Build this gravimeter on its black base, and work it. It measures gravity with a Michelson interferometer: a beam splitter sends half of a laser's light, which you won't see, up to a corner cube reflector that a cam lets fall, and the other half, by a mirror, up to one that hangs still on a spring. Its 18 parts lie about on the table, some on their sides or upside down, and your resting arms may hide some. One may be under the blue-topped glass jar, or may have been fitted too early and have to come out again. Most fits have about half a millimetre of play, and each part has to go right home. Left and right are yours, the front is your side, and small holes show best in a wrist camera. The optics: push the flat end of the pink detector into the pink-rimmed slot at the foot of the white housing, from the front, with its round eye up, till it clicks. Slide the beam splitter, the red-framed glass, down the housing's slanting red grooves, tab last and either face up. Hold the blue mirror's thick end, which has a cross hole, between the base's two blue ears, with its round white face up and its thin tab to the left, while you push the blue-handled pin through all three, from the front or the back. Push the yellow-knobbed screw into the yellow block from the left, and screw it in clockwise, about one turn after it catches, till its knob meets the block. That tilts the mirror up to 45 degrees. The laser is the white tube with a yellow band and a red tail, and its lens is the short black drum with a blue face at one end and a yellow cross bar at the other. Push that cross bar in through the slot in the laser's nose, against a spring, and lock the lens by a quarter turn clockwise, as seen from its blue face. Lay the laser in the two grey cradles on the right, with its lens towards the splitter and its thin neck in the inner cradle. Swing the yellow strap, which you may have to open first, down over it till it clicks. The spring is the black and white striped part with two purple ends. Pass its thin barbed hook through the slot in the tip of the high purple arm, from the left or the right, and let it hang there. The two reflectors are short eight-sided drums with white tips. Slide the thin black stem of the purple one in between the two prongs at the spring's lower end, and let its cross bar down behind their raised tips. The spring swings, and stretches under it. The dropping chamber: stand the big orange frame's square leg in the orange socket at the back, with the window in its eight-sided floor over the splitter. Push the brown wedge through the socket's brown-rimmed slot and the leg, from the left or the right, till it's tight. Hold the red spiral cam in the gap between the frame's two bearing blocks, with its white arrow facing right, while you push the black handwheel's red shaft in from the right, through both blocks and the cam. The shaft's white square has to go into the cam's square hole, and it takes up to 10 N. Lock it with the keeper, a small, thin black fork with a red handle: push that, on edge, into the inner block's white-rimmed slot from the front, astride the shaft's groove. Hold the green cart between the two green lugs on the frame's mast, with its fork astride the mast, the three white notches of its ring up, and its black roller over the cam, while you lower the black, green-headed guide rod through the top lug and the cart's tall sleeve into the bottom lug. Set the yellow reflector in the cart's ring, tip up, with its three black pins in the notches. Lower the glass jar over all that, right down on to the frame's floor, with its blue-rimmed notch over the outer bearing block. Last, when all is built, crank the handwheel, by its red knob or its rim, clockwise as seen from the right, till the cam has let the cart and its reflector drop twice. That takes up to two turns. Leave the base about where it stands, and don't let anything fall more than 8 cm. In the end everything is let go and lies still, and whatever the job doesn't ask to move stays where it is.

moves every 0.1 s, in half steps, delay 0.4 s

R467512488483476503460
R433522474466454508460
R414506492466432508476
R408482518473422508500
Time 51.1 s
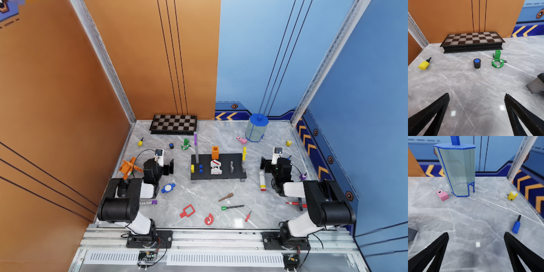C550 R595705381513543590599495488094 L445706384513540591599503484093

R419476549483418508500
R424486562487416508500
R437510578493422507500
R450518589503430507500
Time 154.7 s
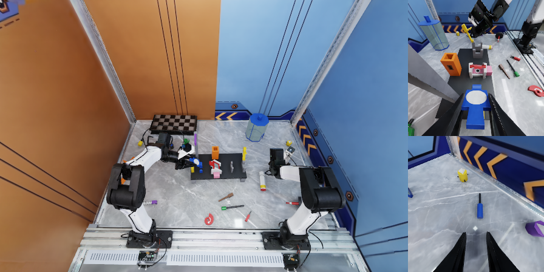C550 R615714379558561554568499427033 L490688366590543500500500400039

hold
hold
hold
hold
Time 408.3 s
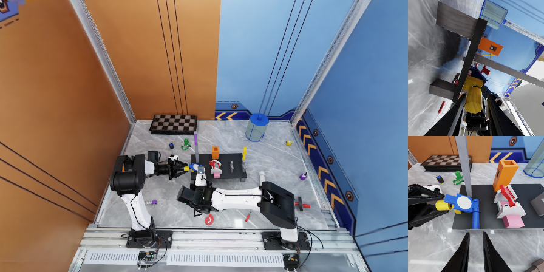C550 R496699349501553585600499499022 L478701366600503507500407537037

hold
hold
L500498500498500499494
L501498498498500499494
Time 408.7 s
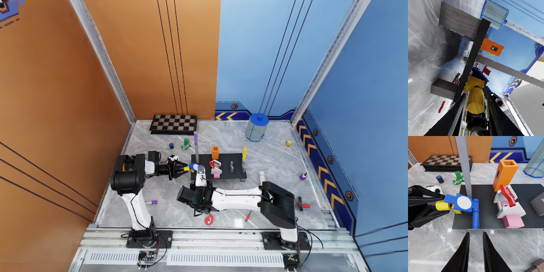C550 R496699349501553585600499499022 L478701366600503507500407537037

L501498498500500500488
L500498500500500500488
L498498499500500500488
L498498499500500500488
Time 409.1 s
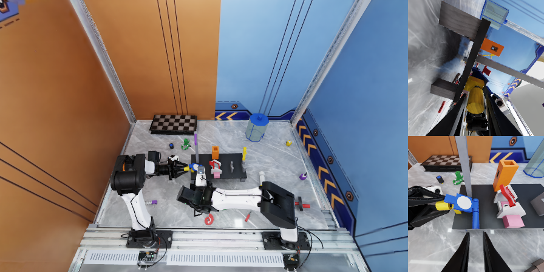C550 R496699349501553585600499499022 L478701366600503507500407537033

L498498499500500500494
L498498499500500500494
L498498499500500500494
L498498499500500500504
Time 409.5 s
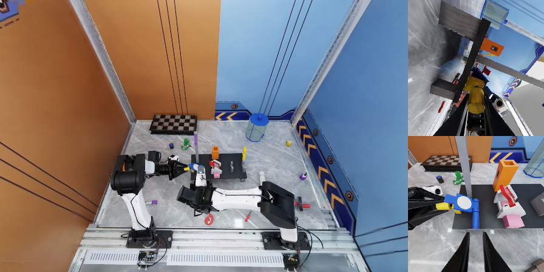C550 R496699349501553585600499499022 L478701366600503507500407537024

hold
hold
hold
hold
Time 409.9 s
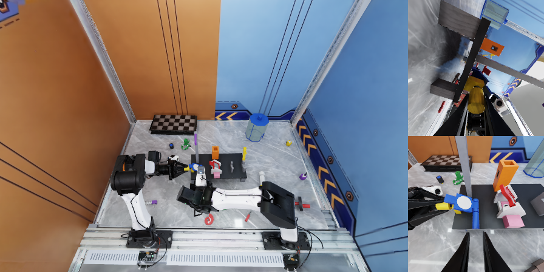C550 R496699349501553585600499499022 L478701366600503507501407537024

hold
hold
L503500499
L506500499
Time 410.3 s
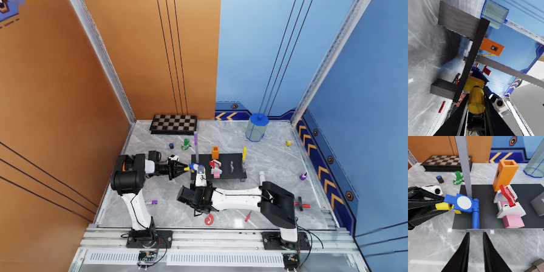C550 R496699349501553585600499499022 L478701366600504507501407537024

L507500500
L507500500
L508500498517500500500
L507498500535500502500
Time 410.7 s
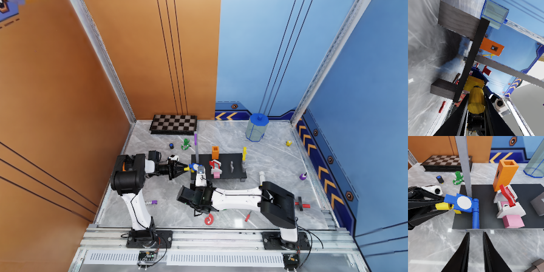C550 R496699349501553585600499499022 L478701366600504507501407537024

L507498500550500505500
L507498500556500506500
L507500500559500506500
L507500500563502506500
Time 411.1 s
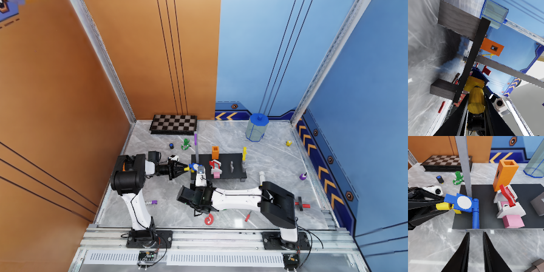C550 R496699349501553585600499499022 L478701366600502506500406535024

L507500500565502508500
L507500500568502507500
L507500500568502507500
L507500500569502508500
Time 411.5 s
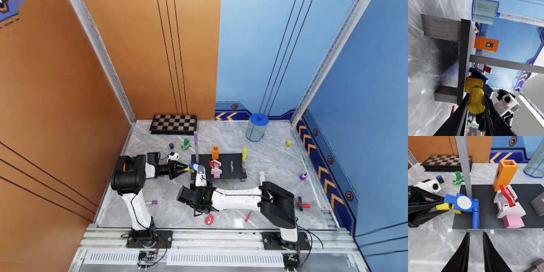C550 R496699349501553585600499499022 L478701366600502507501401512024

L507500500569502508500
L507502500570502506500
L506502499570502506500
L506502499570502506500
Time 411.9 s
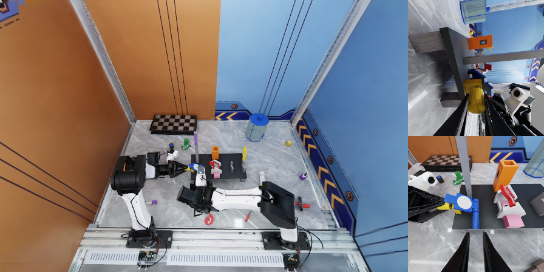C550 R496699349501553585600499499022 L479701365600502507503401485024

L506502499570502506500
L507502500570502506500
L507502500570502506500
L507502500570502506500
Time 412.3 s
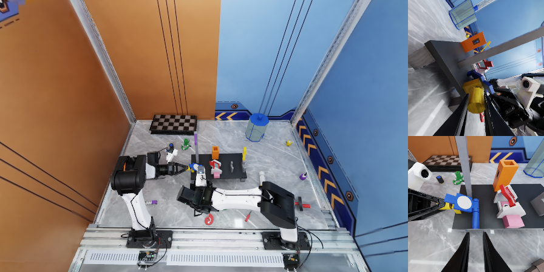C550 R496699349501553585600499499022 L479701365600502507505410457024

L504502501570502506500
L504502501569502508500
L506502502570502506500
L507502500575502507500
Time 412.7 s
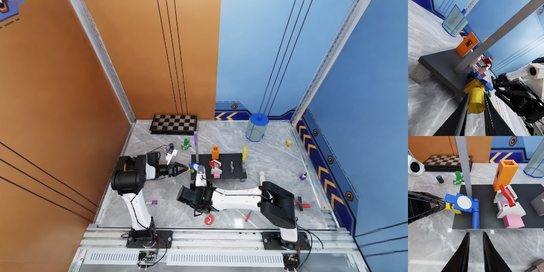C550 R496699349501553585600499499022 L479701365600502507506426433024

L506502499578502507500
L507502500579502508500
L507502500582502507500
L507500500581502509500
